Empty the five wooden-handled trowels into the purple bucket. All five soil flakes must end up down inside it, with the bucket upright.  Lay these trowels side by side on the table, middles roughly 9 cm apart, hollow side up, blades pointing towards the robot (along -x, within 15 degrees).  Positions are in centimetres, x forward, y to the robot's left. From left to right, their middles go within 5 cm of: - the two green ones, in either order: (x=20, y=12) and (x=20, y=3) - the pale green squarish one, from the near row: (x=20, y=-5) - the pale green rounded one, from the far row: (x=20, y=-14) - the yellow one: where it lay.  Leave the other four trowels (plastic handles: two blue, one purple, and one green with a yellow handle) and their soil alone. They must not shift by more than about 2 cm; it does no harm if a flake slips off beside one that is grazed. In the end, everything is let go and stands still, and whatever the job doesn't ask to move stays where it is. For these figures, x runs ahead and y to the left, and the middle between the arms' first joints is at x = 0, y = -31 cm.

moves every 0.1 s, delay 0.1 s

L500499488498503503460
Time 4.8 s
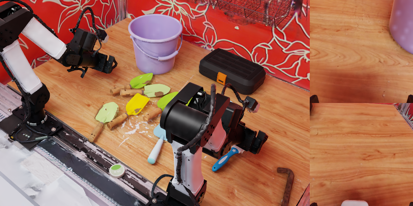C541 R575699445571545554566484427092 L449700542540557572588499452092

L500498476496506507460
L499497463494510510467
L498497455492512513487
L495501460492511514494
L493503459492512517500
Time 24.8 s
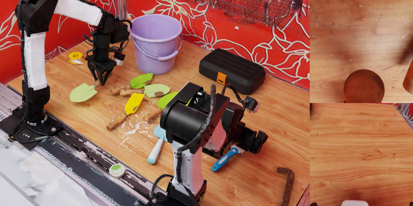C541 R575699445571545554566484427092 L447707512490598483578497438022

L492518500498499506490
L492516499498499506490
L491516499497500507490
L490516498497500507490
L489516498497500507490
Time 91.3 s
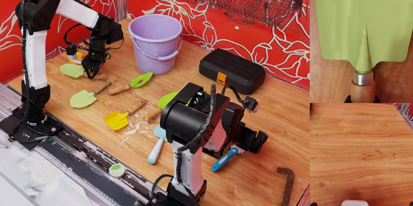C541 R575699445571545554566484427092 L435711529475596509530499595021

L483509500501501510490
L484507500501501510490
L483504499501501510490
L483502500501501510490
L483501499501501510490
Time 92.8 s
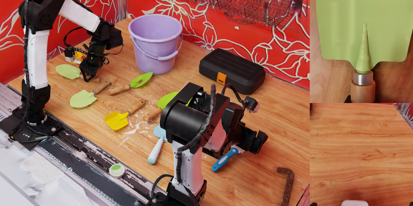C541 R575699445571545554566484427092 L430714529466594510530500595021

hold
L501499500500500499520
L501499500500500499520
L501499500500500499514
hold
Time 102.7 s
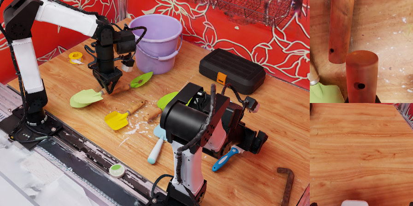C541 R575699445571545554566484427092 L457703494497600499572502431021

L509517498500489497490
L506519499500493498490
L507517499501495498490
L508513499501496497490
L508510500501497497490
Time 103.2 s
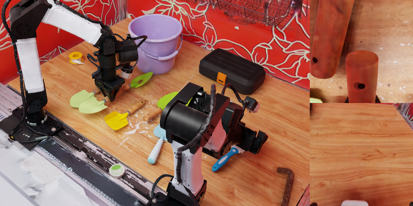C541 R575699445571545554566484427092 L457710494498600499578501438021

L507508500501498497490
L506508499
L505508499
L505509499
L505506498
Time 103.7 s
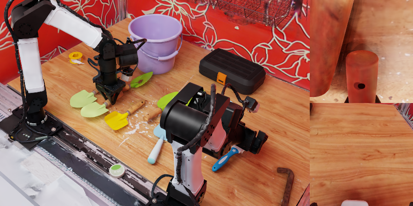C541 R575699445571545554566484427092 L458714494499600499579501439021

L505503498
L505500499
L504499499
L504499498
L503499498
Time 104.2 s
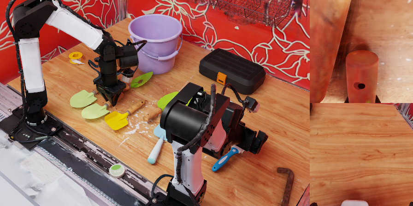C541 R575699445571545554566484427092 L458714494500600500579500439021

L503499499
L503499500
L502499500
L502499500
L502499500
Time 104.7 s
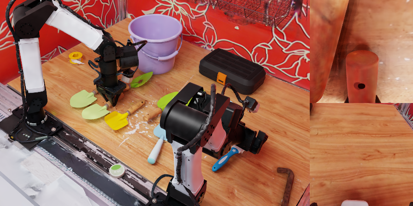C541 R575699445571545554566484427092 L458714494500600500580500440021

L502499500
L502499500
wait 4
L501500501500499500516
L501500501500499500516
L500500500500500500512
hold
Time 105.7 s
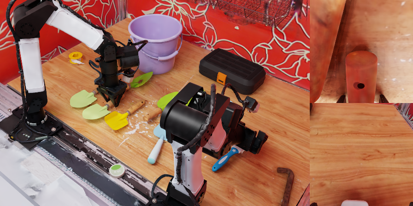C541 R575699445571545554566484427092 L459714494500600500580500440035

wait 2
L499493500
L499485500
L499470501
L498458501501501500500
L500454506504506495500
L501457511507511492500
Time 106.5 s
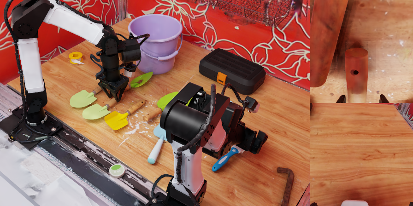C541 R575699445571545554566484427092 L462705495504600501579498439035

L502467518510514490500
L505474525512516489500
L507479531514516488500
L510482532515515488500
L509485529514514489500
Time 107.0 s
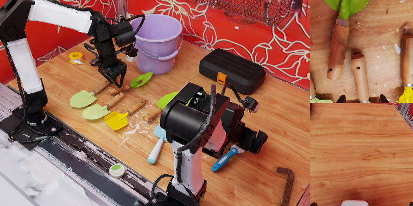C541 R575699445571545554566484427092 L465695502518598509568494427035

L507489524512512491500
L505492521511510493500
L504492519510508493500
L504492516509506494500
L503492515508505494500
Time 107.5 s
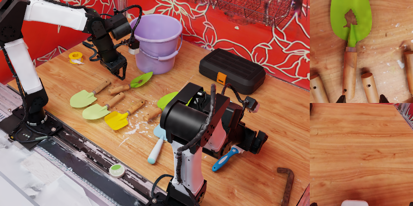C541 R575699445571545554566484427092 L467693508527595516560496420035

L503492514507505494500
L502493514507505495500
L503493513506505495500
L503494509505504495500
L502495506504503496500
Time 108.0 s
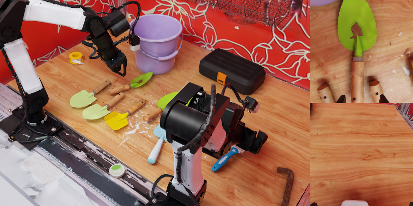C541 R575699445571545554566484427092 L468692512531593519556498417036

L501495504504502497500
L500495503503501497500
L500495503503501497500
L500495503503501497500
L500496503502501497500
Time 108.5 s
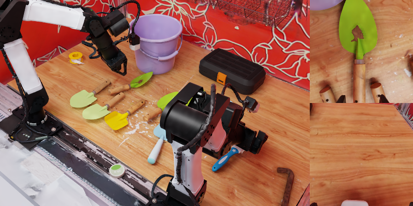C541 R575699445571545554566484427092 L468691513533592521555499417036

L500497502
hold
hold
hold
hold
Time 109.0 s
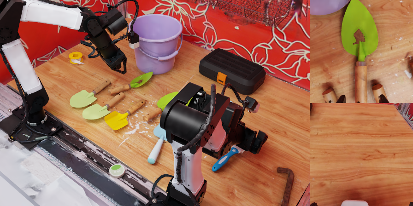C541 R575699445571545554566484427092 L468690513534591521555499416036

L501511501499499501500
L503522502499499503500
L504535504498499504500
L505542505497498504500
L505541505498498504500
L505526505
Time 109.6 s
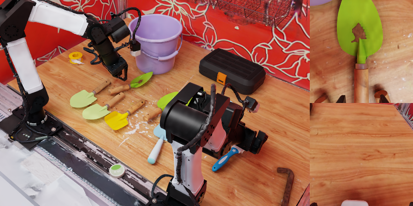C541 R575699445571545554566484427092 L468702514530593519555499417036

L506520504
L505518504
L502522502
L501522501
L501518501
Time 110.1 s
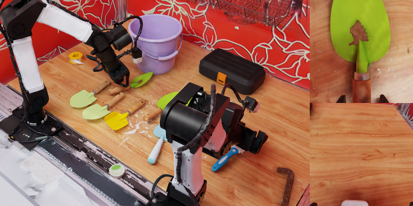C541 R575699445571545554566484427092 L469708514531593520555499417036

L502515502
L501515501
L500516501
L499517500
L500514500
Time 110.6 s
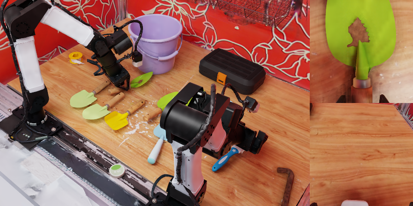C541 R575699445571545554566484427092 L469712515532593520555499417036

L500510500
L499508500
L499508500
L498508499498499502500
L498508499498499502500
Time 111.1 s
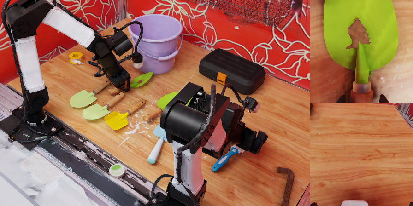C541 R575699445571545554566484427092 L470713515532593520555499417036

L497507499498499502500
L498504500
L499502500
hold
hold
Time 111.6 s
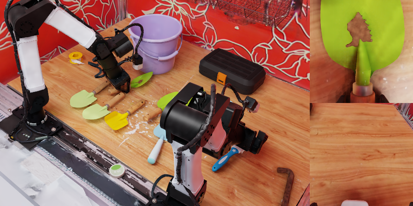C541 R575699445571545554566484427092 L469714515530593519556499417036

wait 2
L500500500500500500495
L500500500500500500495
L500500499500500500492
L500500499500500500492
L500500499500500500492
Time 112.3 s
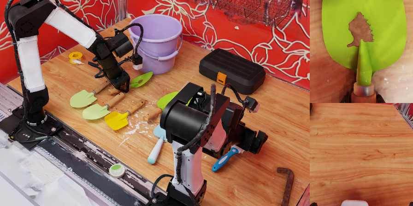C541 R575699445571545554566484427092 L469714515530593519556499417025

L500500499500500501492
L500500499500500501492
L500500499500500501492
L500500500500500501495
L500500500500500500495
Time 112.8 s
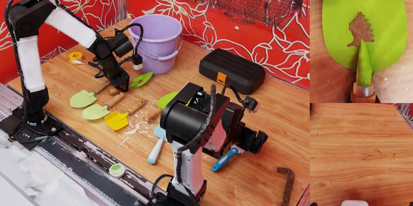C541 R575699445571545554566484427092 L469714515530593519556499417021

L500500500500500500506
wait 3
L497497496500500500490
L494494493
L489484486
L485475480
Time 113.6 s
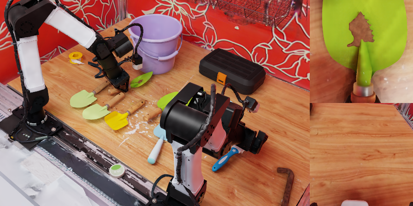C541 R575699445571545554566484427092 L468714514529594519557499418020

L500463480504504501490
L516455485508508501490
L536452491513511503490
L548449498516512503490
L552454502518511504490
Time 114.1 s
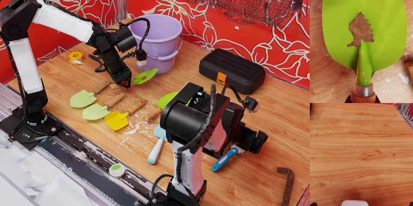C541 R575699445571545554566484427092 L480696505531592523545507411020

L549459504518510506490
L546459507518507506490
L546455510518504505490
L540449518515497503490
L533446524511491502490
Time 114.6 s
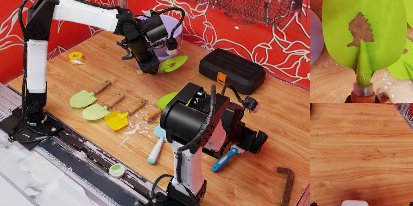C541 R575699445571545554566484427092 L504680507531588536538524410020

L514451529505484501490
L498459532499479499490
L483472532494476499490
L480478532491474498490
L482484526489475496490
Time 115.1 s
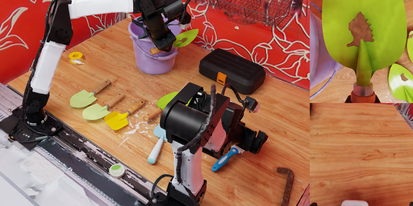C541 R575699445571545554566484427092 L507666518526588541557520421020

L485487521487477494490
L485490517486478493490
L487491517486478492490
L489492516486478491490
L491493514485478490490
